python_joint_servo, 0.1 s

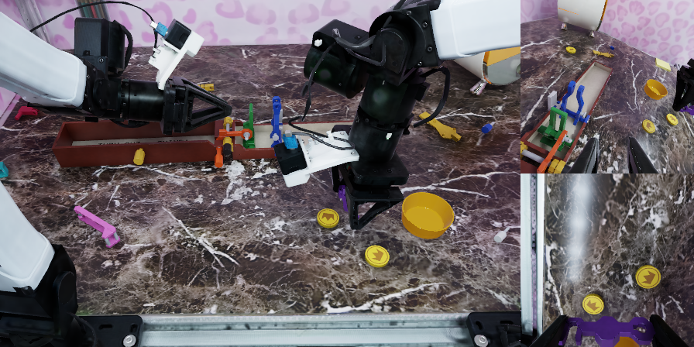R joints 50 90 64 -60 -11 -48, 155 -65 98, -12 17 -98, 98 15 -9, 66. L joints -7 89 39 10 66 18, 305 112 143, 20 -94 -28, -89 -29 34, 26. Camera -219 45 540, 70 1 -72, 0 -100 -2
right.servo_j([0.874, 1.570, 1.116, -1.051, -0.194, -0.831])
right.gripper.move(0.066)
left.servo_j([-0.131, 1.556, 0.680, 0.172, 1.147, 0.308])
left.gripper.move(0.026)

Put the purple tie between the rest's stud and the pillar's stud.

right.servo_j([0.768, 1.570, 1.173, -1.065, -0.360, -0.757])
right.gripper.move(0.060)
left.servo_j([-0.228, 1.484, 0.503, 0.766, 0.973, -0.231])
